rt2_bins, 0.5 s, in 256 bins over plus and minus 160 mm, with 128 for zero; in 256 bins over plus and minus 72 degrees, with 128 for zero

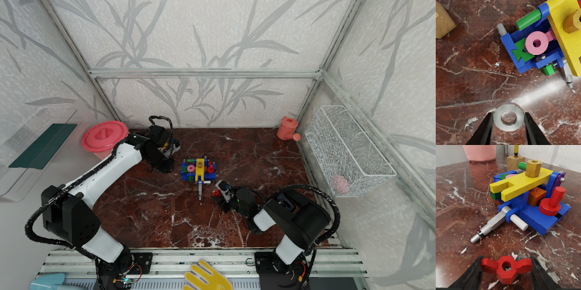R 268 -55 48, 59 72 -36, 77 -63 -2, 52. L 342 163 154, 23 -12 -97, -47 -88 0, 31. Camera -53 -57 797, 64 0 -77, 0 -100 0

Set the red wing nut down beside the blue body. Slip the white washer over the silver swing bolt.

0 127 128 128 128 128 128 143 128 128 128 128 128 128 198
